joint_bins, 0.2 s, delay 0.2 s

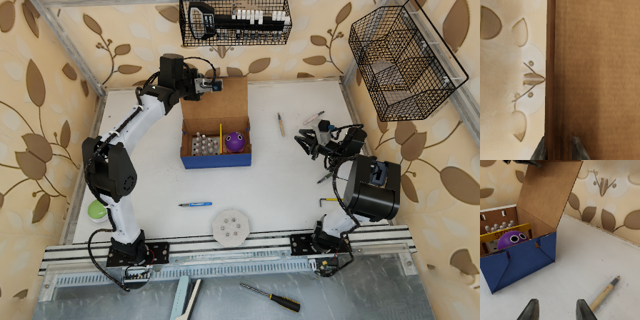R joints -21 91 29 43 -71 -19, 349 -268 146, 62 78 -10, 78 -62 0, 30. L joints -21 113 102 -19 10 78, 535 63 247, 73 -47 -50, -56 0 -83, 21. Camera -141 -33 889, 48 -2 -88, -6 -100 -1

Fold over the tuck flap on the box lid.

128 128 128 128 128 128 84 128 128 128 128 127 127 54
